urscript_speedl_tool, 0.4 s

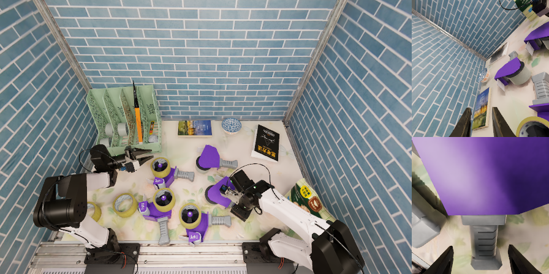R 158 826 285, -7 99 13, 56 -7 82, 64. L -233 677 462, 95 1 31, 18 80 -57, 25. Camera 880, 1 77 64, 100 -1 0

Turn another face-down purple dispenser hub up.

speedl(in_tool([0.000, 0.000, 0.059, 0.01, -0.01, 0.01]), a=5) # right
rq_move(74) # right
speedl(in_tool([0.000, 0.000, 0.000, 0.00, 0.00, 0.00]), a=5) # left
rq_move(181) # left
